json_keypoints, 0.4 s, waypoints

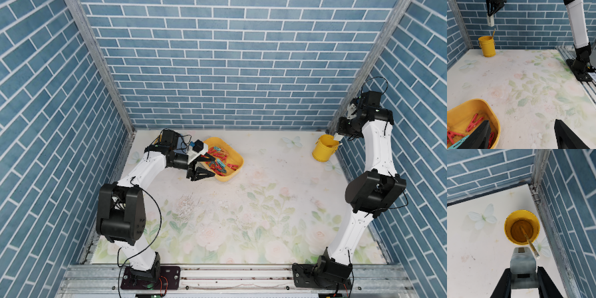R 500 -456 254, 56 -16 -81, -28 -96 0, 29. L 331 97 225, -1 -96 -26, -100 0 3, 69. Camera -132 66 881, 64 -2 -77, 0 -100 2
{"right": {"points": [432.8, -436.7, 351.6, 506.9, -432.3, 254.2, 493.2, -479.4, 254.0]}, "left": {"points": [331.6, 212.9, 256.8, 286.1, 97.2, 226.4, 375.3, 97.1, 224.0]}}

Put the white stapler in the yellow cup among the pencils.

{"right": {"points": [500.8, -463.9, 297.9, 578.8, -467.2, 206.2, 576.6, -487.1, 207.2]}, "left": {"points": [331.6, 212.9, 256.8, 285.7, 97.2, 226.4, 375.7, 97.1, 224.0]}}
